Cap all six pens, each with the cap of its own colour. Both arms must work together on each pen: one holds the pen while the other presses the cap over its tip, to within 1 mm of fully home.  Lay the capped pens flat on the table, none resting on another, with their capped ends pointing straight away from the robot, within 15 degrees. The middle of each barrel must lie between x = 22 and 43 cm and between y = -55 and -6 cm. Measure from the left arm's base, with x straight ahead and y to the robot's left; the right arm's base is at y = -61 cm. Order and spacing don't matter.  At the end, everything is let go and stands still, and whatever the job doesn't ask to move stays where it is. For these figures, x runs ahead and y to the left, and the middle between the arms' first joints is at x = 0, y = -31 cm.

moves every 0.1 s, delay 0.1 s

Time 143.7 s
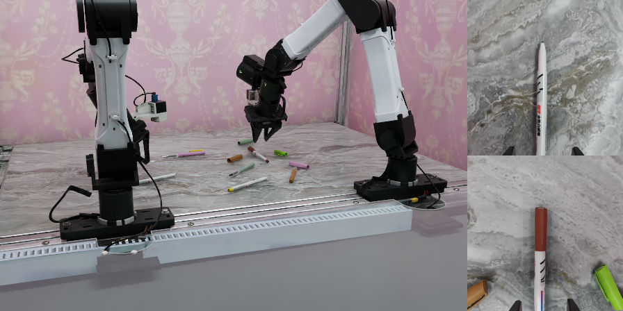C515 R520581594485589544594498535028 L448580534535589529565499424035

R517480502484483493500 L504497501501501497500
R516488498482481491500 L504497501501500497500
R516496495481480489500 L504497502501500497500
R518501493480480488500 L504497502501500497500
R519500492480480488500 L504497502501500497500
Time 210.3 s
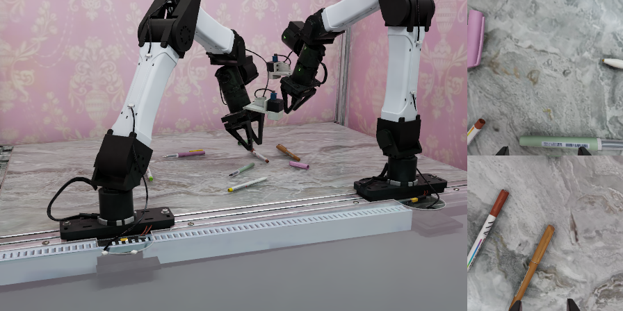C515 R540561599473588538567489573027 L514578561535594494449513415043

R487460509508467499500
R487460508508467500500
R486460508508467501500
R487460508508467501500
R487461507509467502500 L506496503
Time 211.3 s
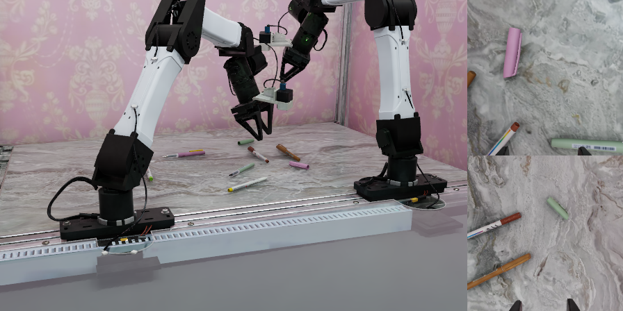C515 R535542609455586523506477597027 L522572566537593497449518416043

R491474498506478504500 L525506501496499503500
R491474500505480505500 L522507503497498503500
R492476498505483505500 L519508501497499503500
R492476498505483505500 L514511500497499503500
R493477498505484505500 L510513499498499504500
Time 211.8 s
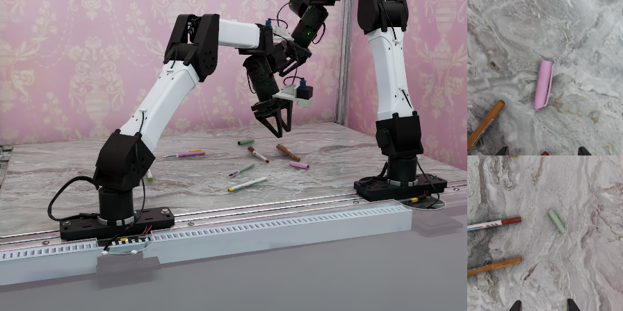C515 R533538611451585516486474595027 L534571569538593496449517416043

R493477499505484505500 L506516498498499504500
R493478498504486505500 L505516499498500503500
R493479497504487505500 L506514500
R494480496503489505500 L505512502
R494480496503489505500 L504513500
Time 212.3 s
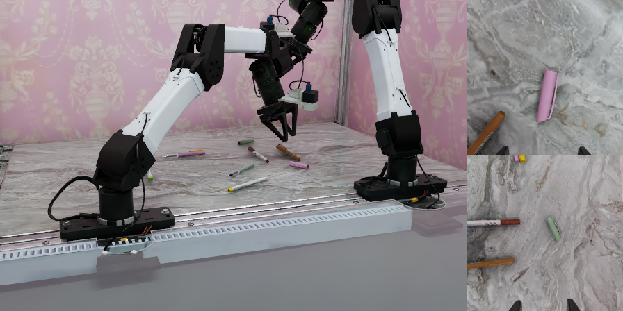C515 R532535613448585511473471592027 L536574569537593494450514415043

R494480497503489505500 L503514499
R495481496503491505500 L503513499
R495483494502493505500 L502512499
R496485493502495505500 L501512499
R495484495502496505500 L501512499
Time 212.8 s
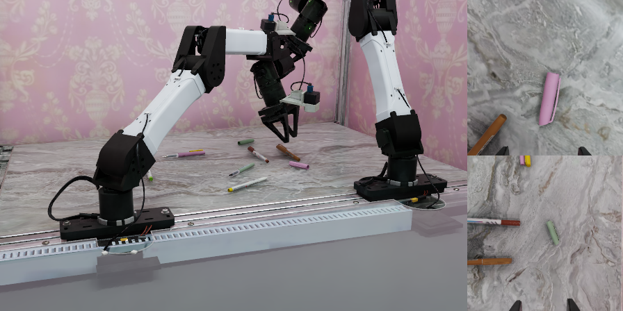C515 R532534613447584508466470589027 L537575569537593494450514415043

R495484496502497505500 L501512499
R496484496502497505500 L501512499
R496484497503497505500 L501512499
R495484497503497505500 L501512499
R495484497503497505500 L501512499
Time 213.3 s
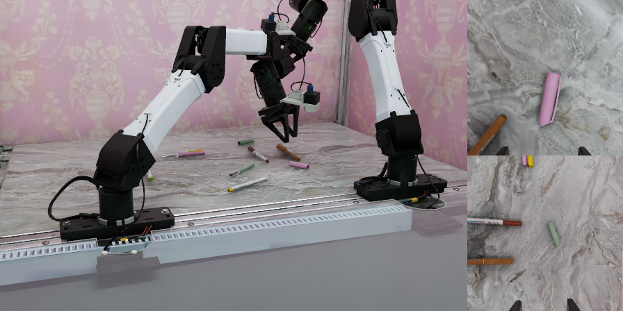C515 R532534613447584507465470589027 L537575569537593494450514415043

R495484497502498505500 L501512499
R495484497502498505500 L501513499
R495484497502498505500 L501513499
R495484497503497505500 L501512499
R495484497503497505500 L501512499
R496486497502498504500 L501512499
R497487497502498504500 L501513499
R497488497502498504500 L501513499
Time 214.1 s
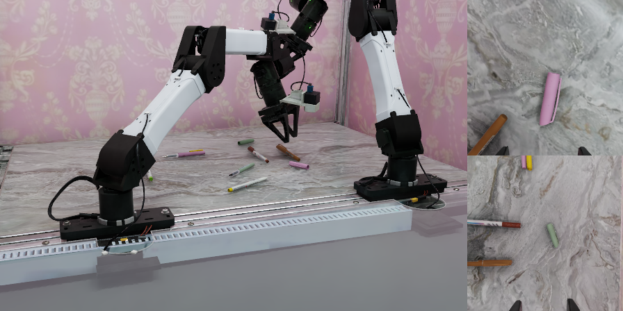C515 R531533613446584507464470588027 L537575569537593494450514415043

R497488497502498504500 L501512499
R497489498502498503500 L501512499
R497489498502499503500 L501512499
R497489498502499503500 L501512499
R497489498502499503500 L501512499
R497489498502498503500 L501511499
R497489498502498503500 L500509500
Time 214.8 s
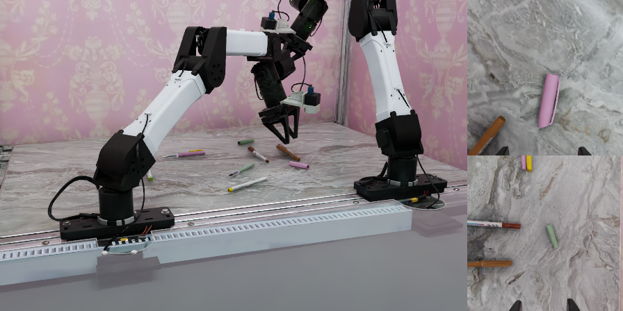C515 R531533613445583507464469588027 L537576569536593493449514415043

R498490498502498503500 L500508500
R498492498501499503500 L500508500
R498493498 L499508500
R499493498 L500508500
R499493498 L502516499
R499493498 L504523499
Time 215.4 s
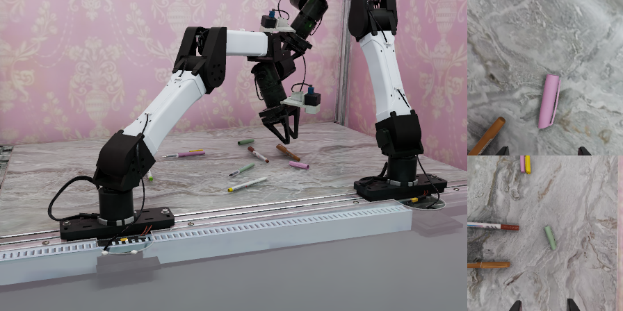C515 R531532613444583507464469588027 L538576569537593493449514415043

R499493498 L507531498
R499493498 L509530499502501502500
R499493498 L509525501502501501500
R499493498 L507524503
R499493498 L504524504
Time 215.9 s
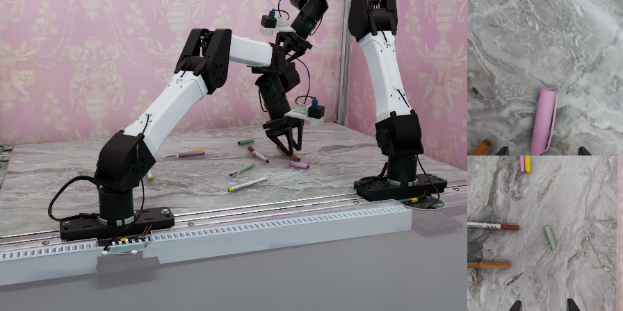C515 R531532613444583507464469588027 L540584568536593492448513415043

R499493498 L502522503
R499493498 L501520501
R499493498 L502519501
R499494498 L502517500
R499494498 L501518500
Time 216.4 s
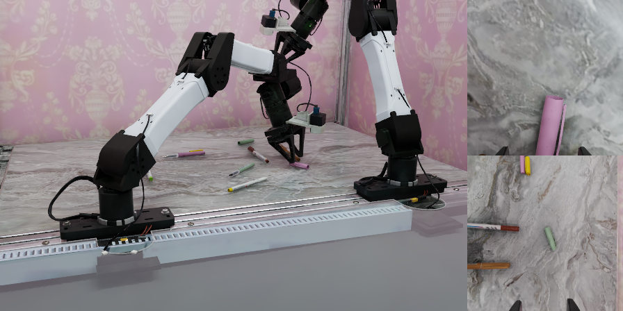C515 R531532613444582507464469588027 L541588568536593493449513415043

R499495498 L500519499
R500495499 L499519499
R500495499 L499517500
R500495499 L500514500
R500495499 L499511500
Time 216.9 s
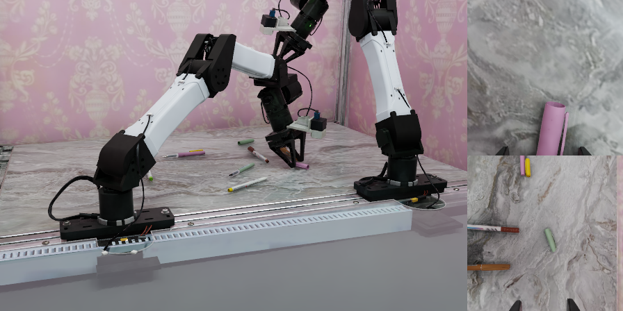C515 R531532612443582506465469588027 L542591568536593493449513415043

R500495499 L499510499
R500495499 L499509499
R500495499 L499509499
R500495499 L498509499
R500495499 L498509499
R500495499 L498509499
R500495499 L498509499
R500496499 L498508499
R500496499 L498508499
R500497499 L498508499
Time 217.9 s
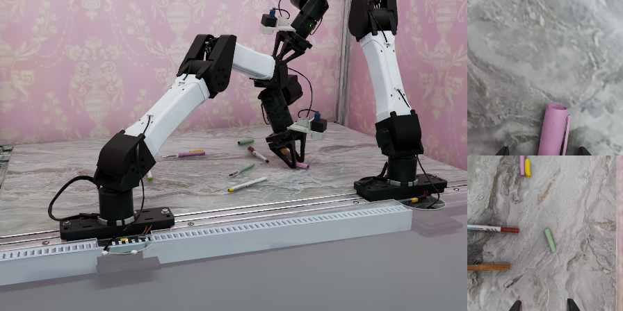C515 R531531612443582507465468588027 L542592568536593493449514415043

L498508499
L498508499
L498508499
L498508499
R500500500501500500511 L498508499501500502460
R500500500501500500511 L498508499501500502460
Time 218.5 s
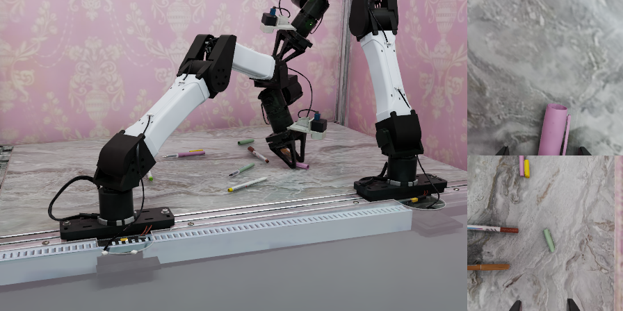C515 R531530612443582507465467588030 L542592568536593493449513415033

R500501501500500500507 L498507500501501502477
R500503500 L499506501501501502485
R499504501 L499506501501501502485
R499504501 L499506501501501502485
R499504501 L499506501
R499504501 L499506501
R500504501 L497499501
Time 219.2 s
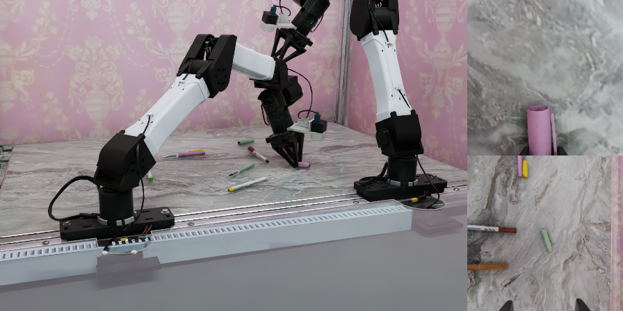C515 R531529612442581508465466587039 L542592568536593493449513415016

R500504501 L495491501
R500504501 L491477500
R500504501 L487463500
R500504501 L489463500
R494506499 L483458500503499498490
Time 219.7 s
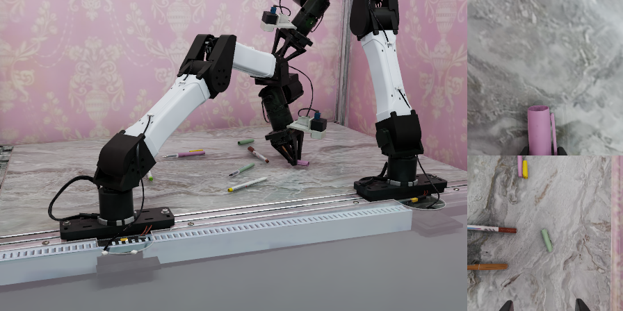C515 R531529612442581508465466587039 L541590568533594492447512416016

R489508497498500499500 L475455500504497496490
R480513494497500498500 L463452501508495494490
R472518492495500497500 L458448507513493490490
R468523491494501497500 L457451511516493488490
R478524496495503496500 L474460515515495489490
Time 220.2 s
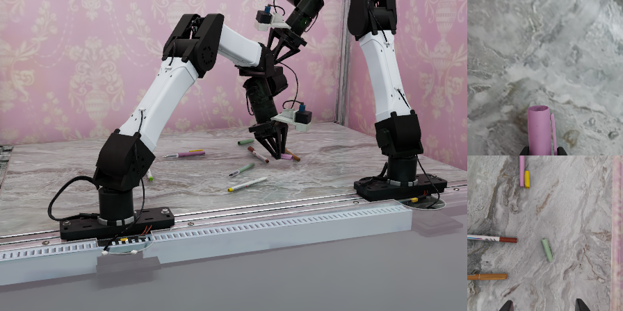C515 R525529609441581506463466586039 L528584563532594493451510413016

R480529500494504495500 L476466515515496490490
R478533500494504494500 L473471512515495490490
R472535498494504494500 L461472506515494490490
R478532499495503495500 L471467510514495491490
R478533499495504495500 L472464515517495490490
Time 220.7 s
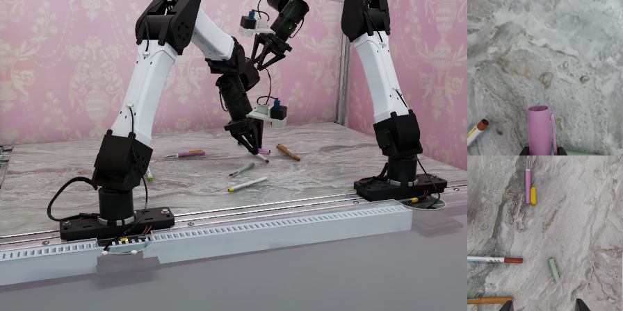C515 R515534605442582502461471587039 L514581563537593504458521411016

R477534500495504495500 L472468513517496490490
R472537498494504494500 L462474505516495491490
R467542495494503494500 L458472507517494490490
R467543494494504494500 L458470509519494489490
R468541496495504494500 L461470509519496489490
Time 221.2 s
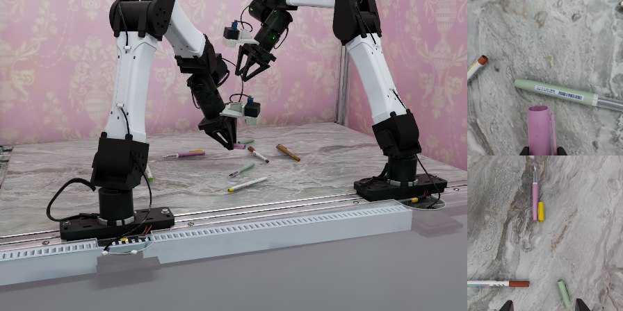C515 R504541602444583498461476589039 L498578563540589519467534412016

R469542497495504494500 L462473508519496490490
R468544497495504494500 L462475508519497490490
R467542497496504495500 L462477506519497491490
R466538497497504496500 L462477506520497491490
R466536497497504496500 L462477506520497492490
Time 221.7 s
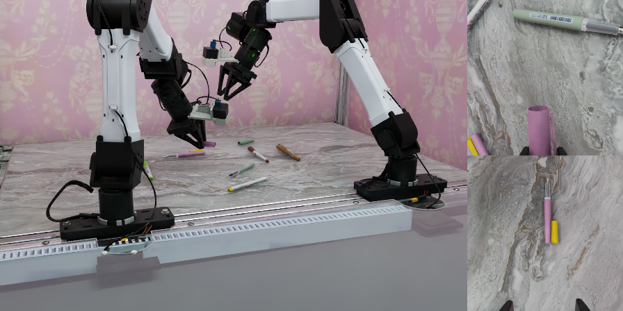C515 R492554597448585491460485590039 L479577563543583535478547414016

R466536498498504497500 L462478506521497492490
R466539497497504496500 L462479507521497493490
R468540497497504496500 L464480506521498494490
R471537498498504496500 L469480507520499495490
R477534498499504497500 L476479507519500496490
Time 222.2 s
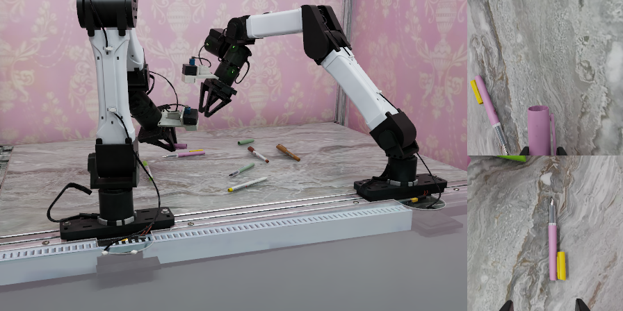C515 R479565593450585487460490591039 L462579562542576550489559420016

R482529500499503497500 L484478507517501496490
R485526502500503498500 L490478506515502497490
R488525503500503497500 L494478505513502497490
R491525501500503497500 L496479504512502497490
R491523501501502497500 L496480503510502497490
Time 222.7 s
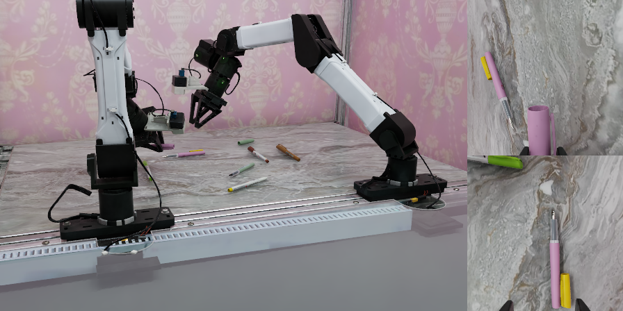C515 R474572592450586486461493592039 L455579563542571557492566425015

R491522501501502497500 L496481503510502497490
R493521501501502497500 L497481503509502497490
R494522502501502497500 L499481503509502498490
R494522503501502497500 L500482502508502498490
R495521503501502497500 L501483502508501498490
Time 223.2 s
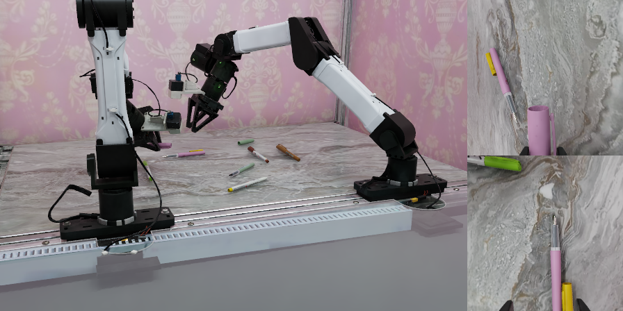C515 R472574592450586486461493592039 L453578563543569559492568427015

R497521502501502497500 L501483502507501497490
R497518502501502497500 L501483502507501497490
R498516502501502497500 L501482502507501497490
R499516501501502497500 L500482502507501497490
R499516501501501497500 L501482502507501497490
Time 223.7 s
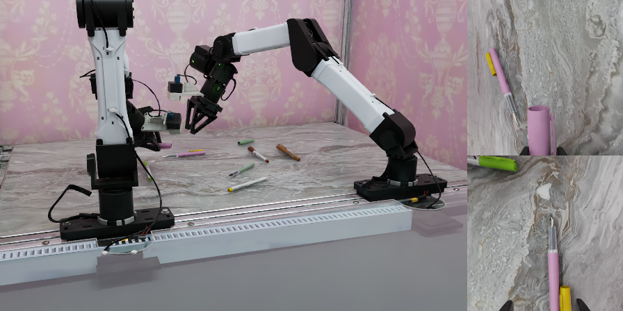C515 R471575592450585486462493592039 L453578563543569559491568427015

R499517501500501497500 L501482502507501497490
R500517500500501496500 L500482502507501497490
R500517500500501496500 L500482502507501497490
R500517500500501496500 L501482502507501497490
R500517500500501496500 L501482502507501498490
R500517500500501496500 L501483502507501498490
R500515500500501497500 L501483502507501498490
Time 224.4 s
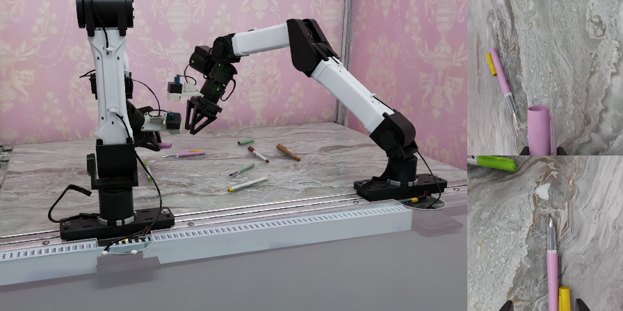C515 R471576592450586486462493592039 L453578563543569559492568427015

R500509500 L500483502507501498490
R499502501 L501482502507501498490
L501482502507501498490
L500482502507501498490
L500483502507501498490
L501482502507501498490
L501483502507501498490
L501482502507501498490
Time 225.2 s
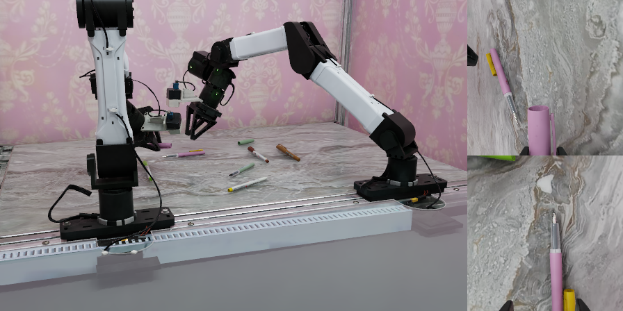C515 R471579592452587486462494592039 L453578563543569559492568427015

L501483502507501498490
L500483502507501498490
L501483502507501498490
L500482502507501498490
R499508500 L501483502507501498490
R496515501500499499500 L500483502507501498490
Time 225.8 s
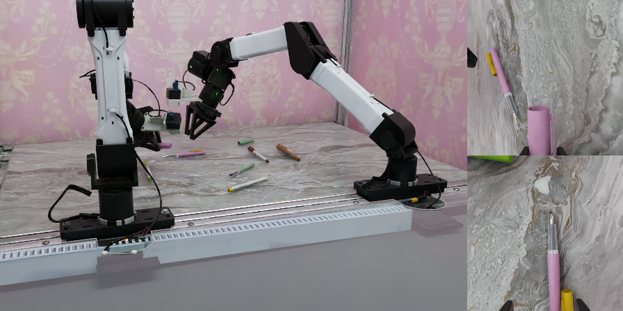C515 R471579592452587487462493592039 L453578563543569559492568427015

R494524502500498499500 L500483502507501498490
R493531502500497499500 L501483502507501498490
R493525502500496500500 L501483502507501498490
R492515503501497501500 L501483502507501498490
R492508503502497502500 L500483502507501498490
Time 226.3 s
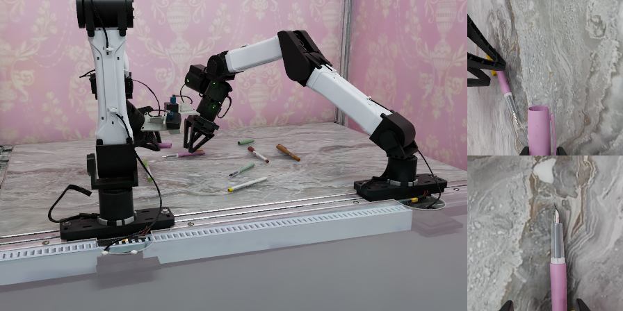C515 R469589593454588485461496592039 L453578563543569559492568427015

R492504502502498503500 L500482502507501498490
R493505500502498502500 L500484502506501498490
R494507500 L500487501505501498490
R496510499 L500488501505501498490
R498512499 L500488501505501498490
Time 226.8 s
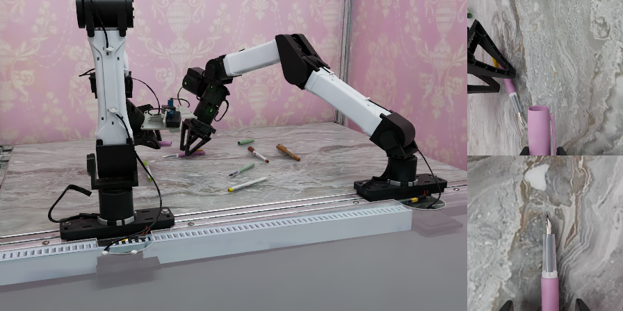C515 R467591593453587486461493592039 L453577563543567560492569428015

R499512500 L500488501505501498490
R499510500 L500488501505501498490
R500509499 L500488501505501498490
R502510498 L500489501505501498490
R503510497 L500489501505501498490
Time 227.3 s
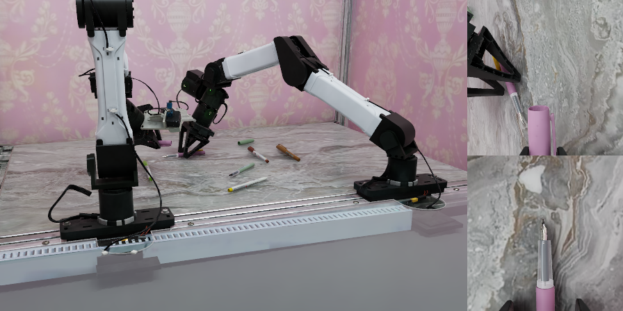C515 R466592594451586487461492592039 L453577563544567560492570429015

R503510497 L500489501505500499490
R503510497 L500489501504500499490
R503509497 L500489501504500499490
R503509497 L500489501504500499490
R503509497 L500489501504500499490
R503509497 L500489501504500499490
R503509497 L500489501504500499490
R503509497 L500489501504500498490
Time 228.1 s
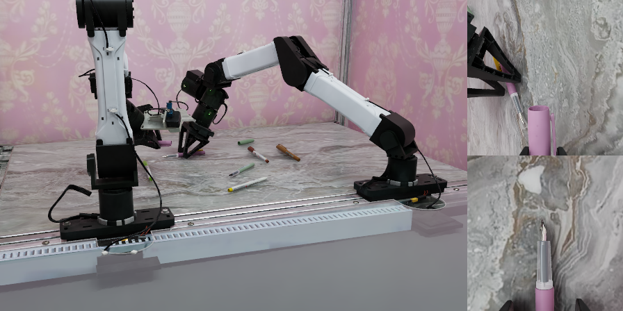C515 R466592594451586487461492591039 L453577563544567560492570429015

R503509497 L500490501504500498490
R503509497 L500494501503500498490
R503509497 L500496500
R503509497 L500496500
R503509497 L500496500
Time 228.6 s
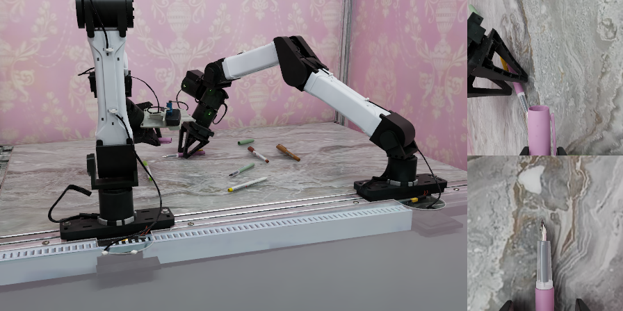C515 R466592594451586487460492591039 L454575563544565562492572431015

R503509497 L500496500
R503509497 L500496500
R503509497 L500496500
R503509497 L500496501
R503509497 L500497501
R503509497 L500498501
R503509497
R503509497
R503509497
R503509497499499498461
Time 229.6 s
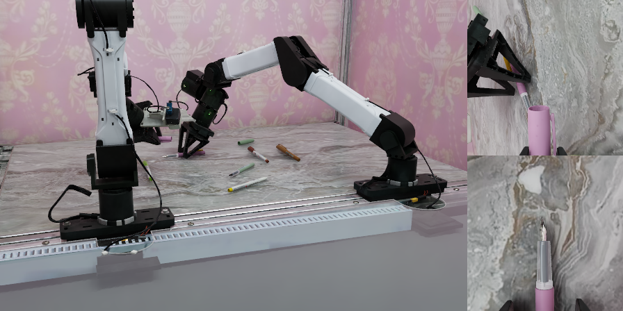C515 R466592594451586487460492591039 L454574563545564563492573432015

R503509497499499498461
R503508498499499498483
R504507498499500498490
R504507498499500498490
R504508498499500498490
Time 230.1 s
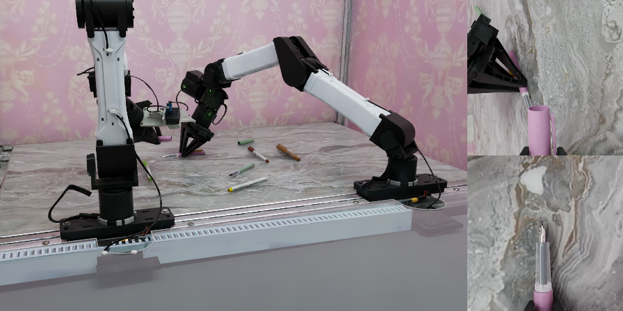C515 R465593593451586486460492591011 L454574563545563563493573432015

R504508498
R504507498
R506500498
R509492499
R514479499
R518465500
R518463500
R519455497497501498491
R518445500497503500491
R519441496492508500491
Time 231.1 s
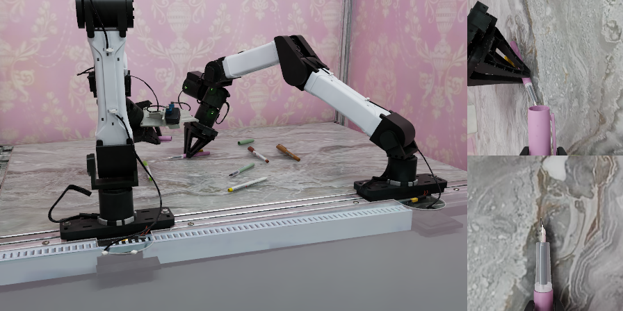C515 R470593591457588482459499591011 L454574563545563563493573432015

R519438492488513500491
R518439487484516500491
R518444483481518500491
R520451480478518500491
R522458478477519500491
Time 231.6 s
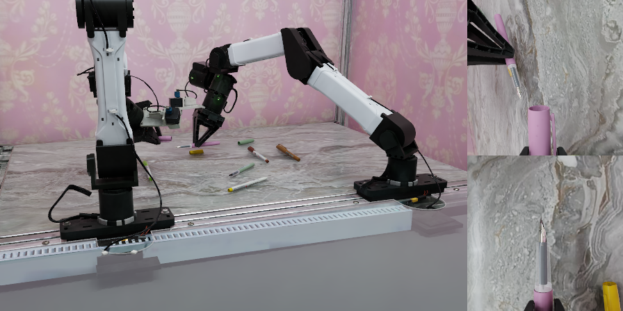C515 R476584587460588474472515595011 L454574563545563563493573432015

R522462477476519501491
R520464478476519502491
R516464480477519505491 L502497513
R512464482478519507491 L504493525
R506465488484515508491 L504493526
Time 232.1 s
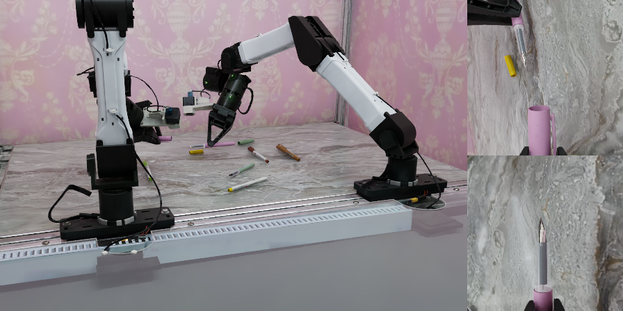C515 R486583578459581459495543590011 L453574564545563563493573432015

R502466492488512509491 L510498526
R499467495491510509491 L516505519
R502469494491509508491 L518507519
R502469496492508508491 L514505520
R501469498493507508491 L509502520500498503490
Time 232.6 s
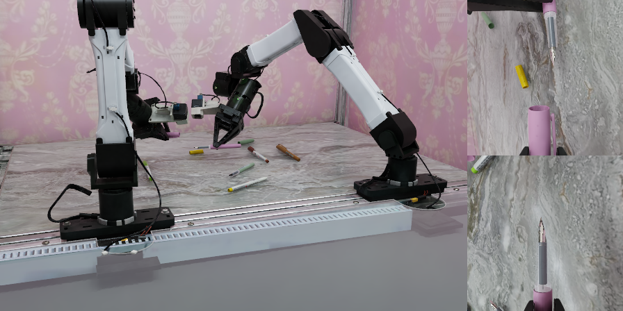C515 R489582574453574453507557582011 L459573571547563562493573431015

R500469499495506508491 L506502519500498503490
R499469499496505508491 L504502516500498503490
R500470499497505508491 L505502511500498502490
R500470499497505508491 L507502508
R501470499496505508491 L509501507
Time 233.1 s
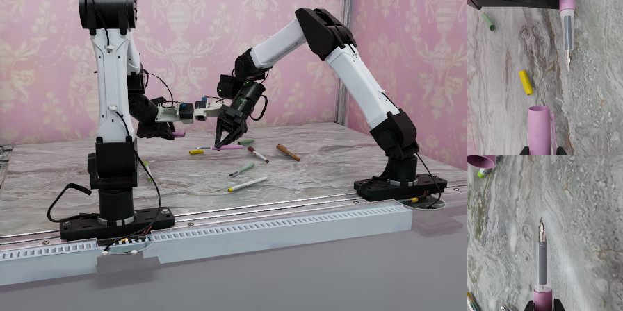C515 R490583572450571451511562578011 L461574574546563562493572431015

R500470500496504508491 L509502507
R499470501497503508491 L505502506
R499470501499503507491 L502503506501498502490
R499470501499502507491 L500503505501498503490
R499471501500502506491 L500503505
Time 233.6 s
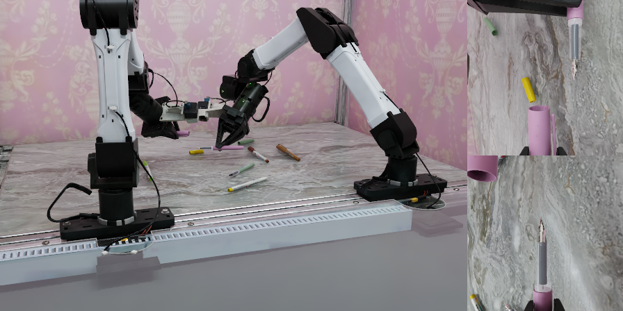C515 R491583572447569450513564576011 L464573575546563562494573432015

R498470502500502507491 L501504503
R499470502500502507491 L501504503
R499471502500501507491 L501504503
R499471501500501506491 L501504503
R499470501500501506491 L501504503
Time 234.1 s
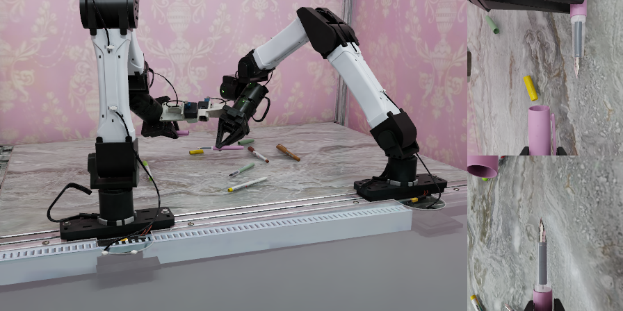C515 R491583572447569450513564576011 L464573575546563563494573432015

R499471501500501506491 L501504503
R499471502500501507491 L501504502
R499471502500501507491 L500504502
R499470501500501506491 L500504502
R499471501500501506491 L500504501
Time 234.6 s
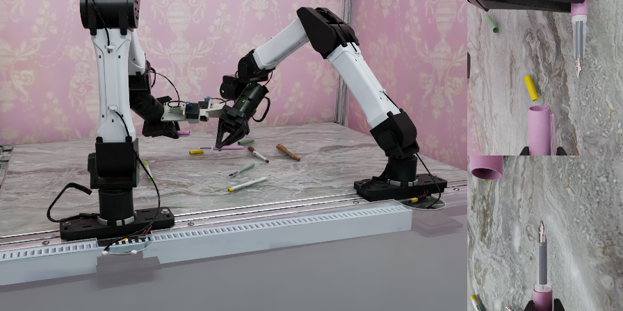C515 R491583572447569450513564576010 L464573575544563564493573432015

R499471502500501506491 L500503501
R499471502500501506491 L500503501
R499471502500501506491 L500503501
R499470502500501507491 L500503501
R499470502500501507491 L500503500
R499473502500501506491 L500502501
R499477501500501505491 L500502501
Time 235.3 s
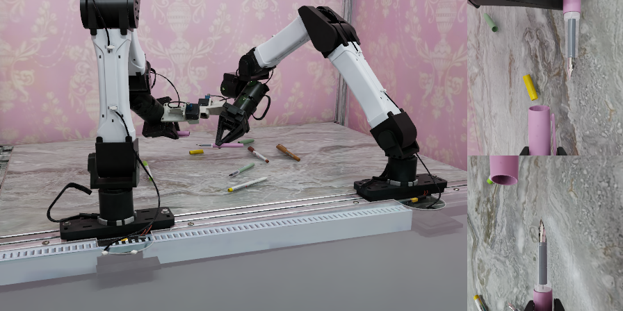C515 R491580572446568451512564576010 L464574575544564564493573432015

R499480500500501504491
R499480500500501504491
R500480500500501504491
R500481500500501504491
R500481500499501504491
R500481500499501504491
R500481500499501504491
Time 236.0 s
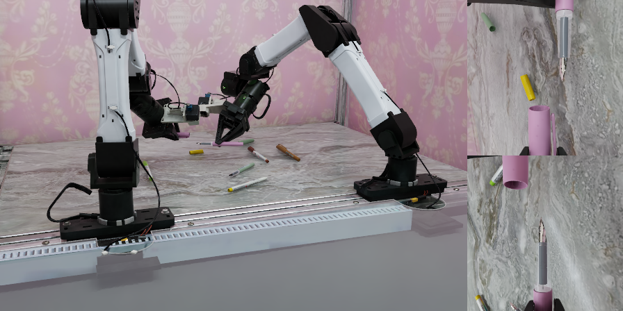C515 R491580572445568451512564576010 L464574575544564563493573432015

R500481500499501504491
R499483499498500504491 L500501499499500500490
R497487498498500504491 L500504497497500501490
R497492497498500504491 L500505496497499501490
R496497497497499503491 L500506495496499502490
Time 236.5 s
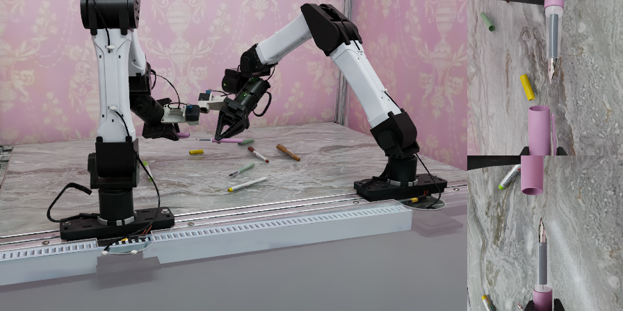C515 R490577572443566450510565575010 L464575575544564563492572431015

R496499496497499503491 L500508494495499502490
R496500496497499502491 L500507494495499501490
R497501497 L500505495496500501490
R498502498 L499504496497500500490
R498503499 L500503496
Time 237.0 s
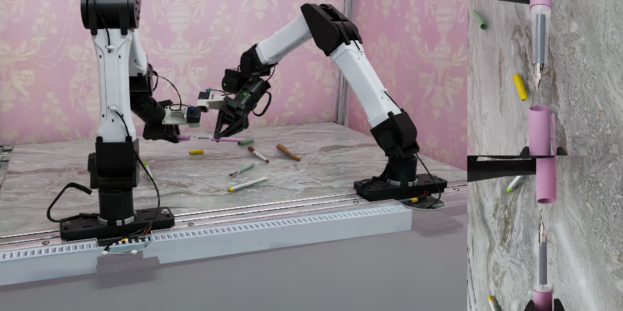C515 R490576571442563449508567573010 L464576574542567562492570429015

R498503499 L500502497
R498503499 L500502497
R498503499 L500502497
R498503499 L500502497
R498503500 L500502497
R499503500 L500502497
R499503501
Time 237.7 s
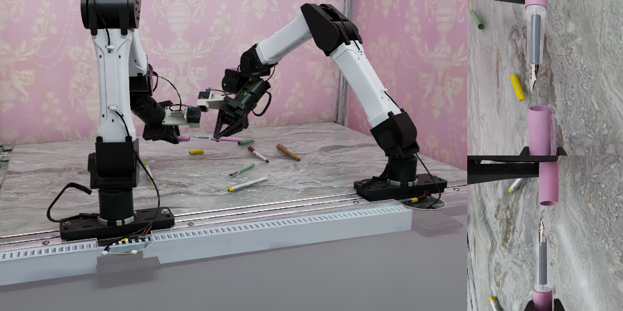C515 R490576571442563448508568573010 L464577574542567561492570429015

R499504501
R499504500
R499504500
R499504501
R499504501
R499504501
R499504501
R499504501
R499504500
R499504500
R499503501
